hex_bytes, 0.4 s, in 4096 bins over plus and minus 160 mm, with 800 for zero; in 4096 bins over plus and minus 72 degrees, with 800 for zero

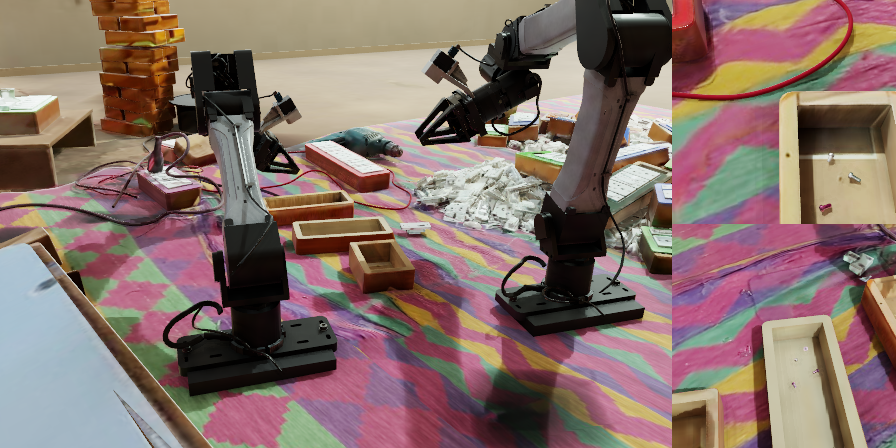R 151 256 1008, -88 48 -5, -5 1 100, 40. L -91 364 1183, 79 57 23, 26 2 -96, 39. Camera 462, 0 38 92, 100 0 0

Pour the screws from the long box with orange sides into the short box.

8008008008008008009367FC8027FC80080080093E
